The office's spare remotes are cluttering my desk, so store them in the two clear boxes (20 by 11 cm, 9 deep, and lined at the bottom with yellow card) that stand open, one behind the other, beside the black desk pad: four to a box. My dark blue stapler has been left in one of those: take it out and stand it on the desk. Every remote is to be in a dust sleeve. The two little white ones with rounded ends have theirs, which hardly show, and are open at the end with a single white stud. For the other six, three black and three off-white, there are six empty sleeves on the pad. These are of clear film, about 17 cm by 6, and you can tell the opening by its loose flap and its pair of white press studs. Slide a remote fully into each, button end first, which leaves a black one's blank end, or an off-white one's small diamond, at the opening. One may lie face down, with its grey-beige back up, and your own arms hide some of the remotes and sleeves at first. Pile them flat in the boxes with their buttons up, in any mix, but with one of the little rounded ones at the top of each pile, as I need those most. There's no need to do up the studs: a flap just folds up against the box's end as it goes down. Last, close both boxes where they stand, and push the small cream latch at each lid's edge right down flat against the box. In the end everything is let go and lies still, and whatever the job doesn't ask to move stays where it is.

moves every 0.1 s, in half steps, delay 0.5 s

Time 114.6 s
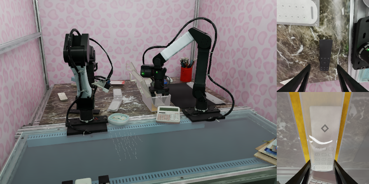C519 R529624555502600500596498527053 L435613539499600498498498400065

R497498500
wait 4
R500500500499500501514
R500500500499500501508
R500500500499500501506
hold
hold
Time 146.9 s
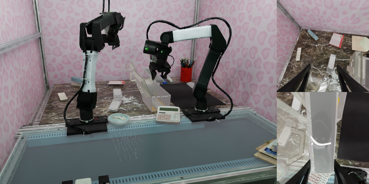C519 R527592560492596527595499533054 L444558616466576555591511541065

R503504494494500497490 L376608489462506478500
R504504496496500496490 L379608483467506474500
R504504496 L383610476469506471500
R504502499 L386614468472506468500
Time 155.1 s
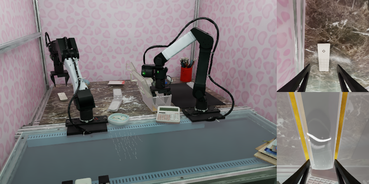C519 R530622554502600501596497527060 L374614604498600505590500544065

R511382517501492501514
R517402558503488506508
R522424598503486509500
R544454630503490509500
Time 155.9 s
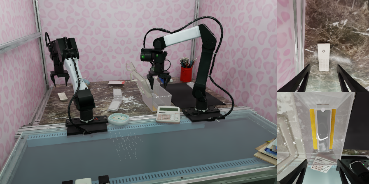C519 R529599563500600502596500527074 L374614604498600505590500544065

R581492630511486512500
R588494626513486510500
R594496624515486510500
R602498615517486509500
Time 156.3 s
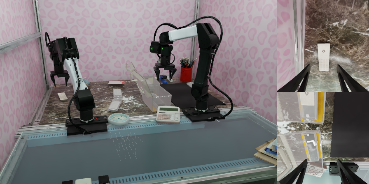C519 R542596587498600503598501522074 L374614604498600505590500544065

R609500611518486507500
R617502607521488505500
R621506603523488503500
R622514599523490500500
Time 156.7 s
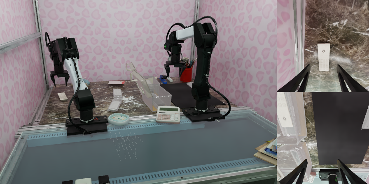C519 R560597606497600506598502518074 L374614604498600505590500544065

R625518599524490499500
R600524579518494502500
R575528558514496503500
R533514537511494503500
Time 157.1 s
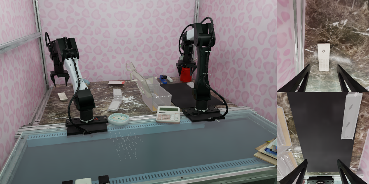C519 R581600621497599510599501516074 L374614604498600505590500544065

R509498530511494503500
R495488527511494503500
R495486524511494503500
R494488523510496504500
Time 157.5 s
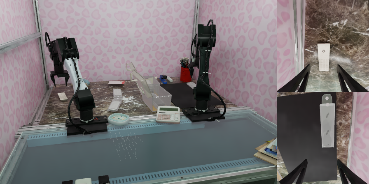C519 R601606630499599514599500513074 L374614604498600505590500544065

R494490520510496504500
R495490518508496503500
R497494511506498503500
R498496507
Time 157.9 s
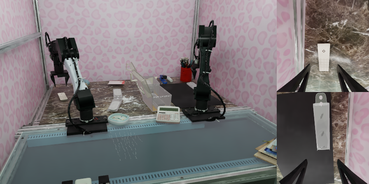C519 R603607631499599515599499514074 L374614604498600505590500544065

hold
hold
hold
hold
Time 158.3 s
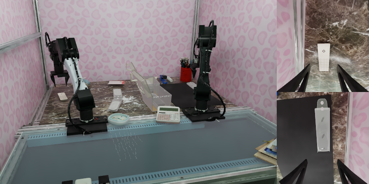C519 R603606634497598518599500516074 L374614604498600505590500544065

R503512511504498499500 L495512515506500503500
R504524524510498499500 L489526529511500506500
R504552530510496499500 L492552527511498506500
R501582524507496499500 L497570520510498504500
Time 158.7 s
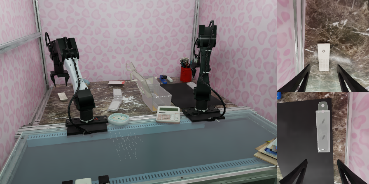C519 R602606634496598519599501516074 L374614604498600505590500544065

R496598510500496500500 L503568511504498502500
R493596504499496501500 L503554511503500500500
R494572503500496500500 L498532516
R493556501500496500500 L501532510
R493542496497498500500 L504530504499500499500
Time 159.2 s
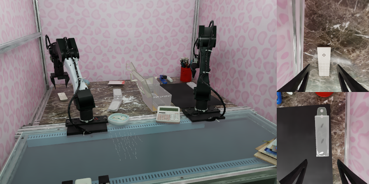C519 R603611638497597524599499517074 L373621605496600507590500544065

R493536490 L507528502
R493528487 L504522504
R493522484 L506522503
R493516487 L506520503
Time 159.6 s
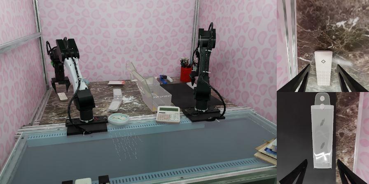C519 R603623639496597522598500518074 L373626605495600508590500544065

R492516486 L506520503
R493516484493498501500 L507520502
R493516484493500501500 L506520500
R495514486 L506520500
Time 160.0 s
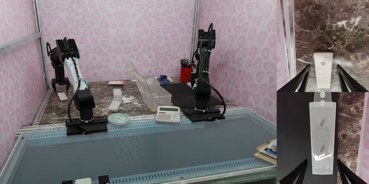C519 R603625639496597523598500519074 L373627605495600509590500544065

R496510487 L504518499
R499506493 L503518497
R500502497 L502516496
L502514496
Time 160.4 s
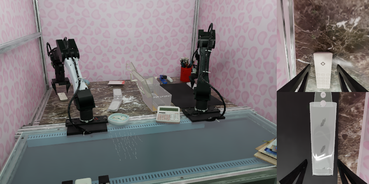C519 R602626639496597522598500519074 L374627605495599509590500544065

L501508499
hold
hold
hold
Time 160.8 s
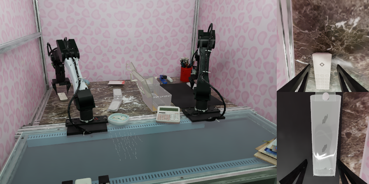C519 R602627638496598521598500519074 L374628606496600508590500544065

hold
hold
R501498501501500499460 L500500500500500500460
R501498501501500499460 L500500500500500500460
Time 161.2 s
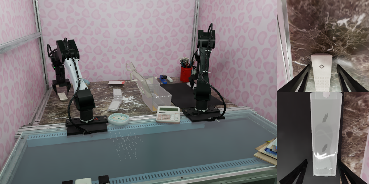C519 R601628637495598520598501519074 L374629605496600507590500544065

R501498501501500499460 L500500500500500500460
R501498501501500499460 L500500500500500500460
R501498501501500499460 L500498500500500500460
R501498501501500499460 L500500500500500500460
R500486492497500500490 L503484494497500500490
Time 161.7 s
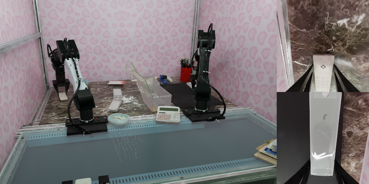C519 R601628637495598520598501519055 L374629605496600507590500544043

R499472482493500498490 L506470489493498498490
R489430471495500491490 L514426503500496508490
R481390466499500484490 L519384520507494519490
R458358460509498475490 L540354545516494531490
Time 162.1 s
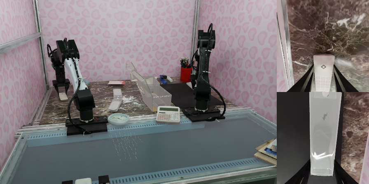C519 R601628637495598520598501519054 L374629605496600507590500544043

R446342458516496468490 L557322562527494540490
R430358445522496465490 L572310569536494543490
R422384428521498464490 L581318570539492540490
R420414413523502464490 L586338561539488538490
R420428411528502465490 L589352556540486533490
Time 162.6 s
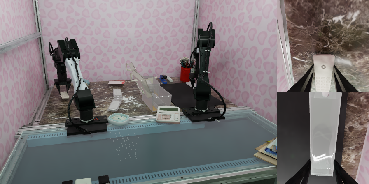C519 R597618633500599517598496521054 L379625606494600504589504545043

R420440411539504471490 L595358547543486531490
R420444413547504477490 L598350545549486528490
R418454415557502487490 L600344540555486522490
R415460418562502496490 L603344535558486520490
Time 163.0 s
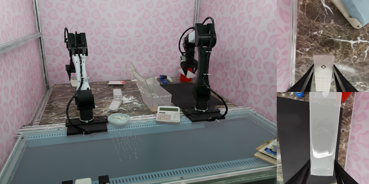C519 R580597624514594531593477528054 L396603618477596519589513544043

R416470415568498510490 L606344526561486514490
R413472418570496524490 L608344521562486510490
R417478413567492538490 L610346511564486506490
R414478410563488551490 L612344504565486501490
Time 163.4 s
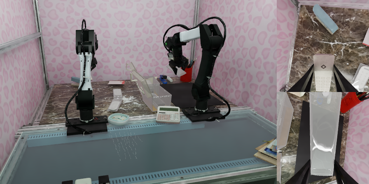C519 R560591607519585550586461533054 L417591625467589530588517545043

R439484431547488543490 L612346492565486496490
R461486451533490532490 L612344487565486490490
R483484480522498523490 L609346475564488486490
R490484490518498516490 L607346467564488483490
